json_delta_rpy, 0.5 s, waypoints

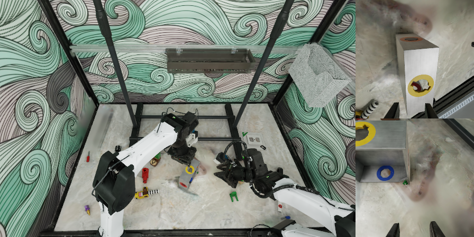R 256 -115 92, 39 63 -67, 85 -52 1, 30. L 270 32 151, -13 -23 -96, -49 -83 27, 27. Camera -52 74 844, 63 -1 -78, -1 -100 1

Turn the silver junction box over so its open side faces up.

{"right": {"position": {"x": 14.9, "y": 39.2, "z": 8.2}, "rotation": {"roll": 9.3, "pitch": -5.0, "yaw": -0.3}, "grip": 0.30}, "left": {"position": {"x": -0.1, "y": -0.2, "z": 0.1}, "rotation": {"roll": -0.1, "pitch": 0.0, "yaw": 0.0}}}
